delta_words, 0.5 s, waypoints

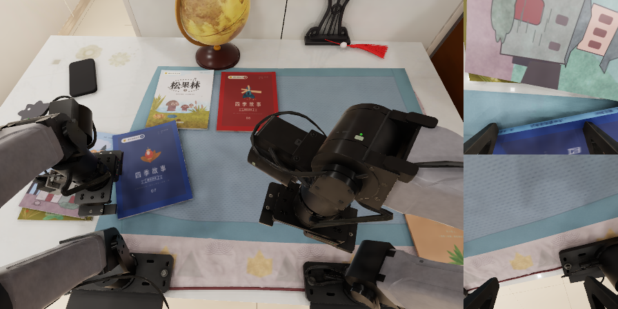R 108 439 118, 0 100 0, 94 0 -33, 92. L -282 524 221, -4 100 8, -8 -8 99, 91. Camera 545, -2 86 51, 100 2 0

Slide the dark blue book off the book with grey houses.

R right 0 open 1 L right 8 up 12 near 15 tipnear 3 cw 1 tipright 2 open 1
